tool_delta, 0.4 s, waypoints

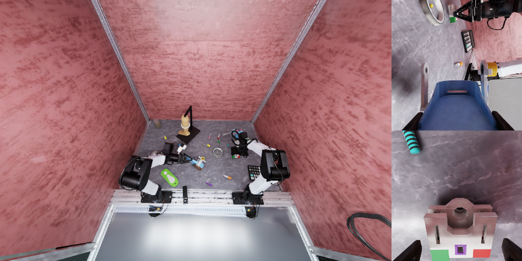R 357 836 444, -2 99 17, 100 2 -2, 81. L -36 764 355, 96 28 -3, 26 -93 -27, 68. Camera 873, 1 77 64, 100 -1 0

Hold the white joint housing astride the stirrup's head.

R500499518501499499501 L500500500501499500459
